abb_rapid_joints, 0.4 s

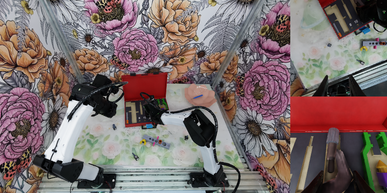R joints 43 122 78 -2 27 26, 442 -3 61, 76 8 -64, 10 -100 0, 51. L joints -18 82 103 -92 2 5, 253 216 305, 31 -13 -94, -41 -91 0, 34. Camera -137 54 881, 65 -1 -76, -1 -100 1
T_ROB_R: MoveAbsJ [42.9,121.8,77.7,-2.3,27.1,26.1], vmax, fine, tool0;
T_ROB_R: g_MoveTo 50.8;
T_ROB_L: MoveAbsJ [-17.6,81.8,103.1,-91.8,2.2,5.0], vmax, fine, tool0;
T_ROB_L: g_MoveTo 33.9;

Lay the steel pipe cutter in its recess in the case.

T_ROB_R: MoveAbsJ [42.9,122.1,78.4,-3.3,26.9,26.2], vmax, fine, tool0;
T_ROB_R: g_MoveTo 9.3;
T_ROB_L: g_MoveTo 33.6;
